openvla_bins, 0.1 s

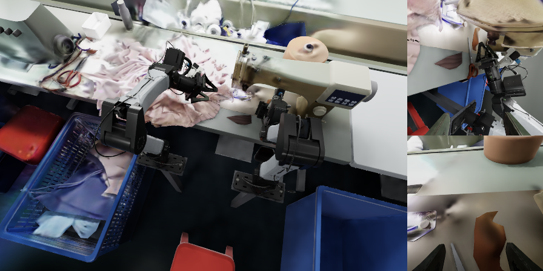R 305 -140 912, 22 -58 78, 96 27 -7, 71. L 28 -166 784, 86 20 47, 51 -39 -77, 60. Camera 833, 0 -42 -91

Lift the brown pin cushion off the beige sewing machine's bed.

129 130 130 127 128 128 199 128 128 128 128 128 128 165
